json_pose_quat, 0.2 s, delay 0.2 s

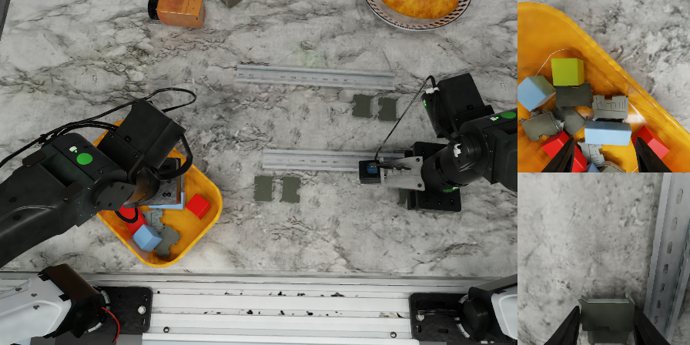R 195 -214 25, 0 18 -98, 100 -3 0, 46. L 196 194 70, 28 2 -96, 2 -100 -2, 55. Camera 7 -6 712, 30 6 -95, 2 -100 -5
{"right": {"position": [0.195, -0.214, 0.025], "rotation": [0.065, -0.714, -0.694, -0.066], "gripper": 0.046}, "left": {"position": [0.196, 0.194, 0.070], "rotation": [0.009, -0.990, -0.011, -0.144], "gripper": 0.055}}

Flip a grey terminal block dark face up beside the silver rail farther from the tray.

{"right": {"position": [0.197, -0.212, 0.016], "rotation": [0.064, -0.717, -0.691, -0.067], "gripper": 0.036}, "left": {"position": [0.207, 0.189, 0.049], "rotation": [-0.001, -0.988, -0.010, -0.155], "gripper": 0.056}}
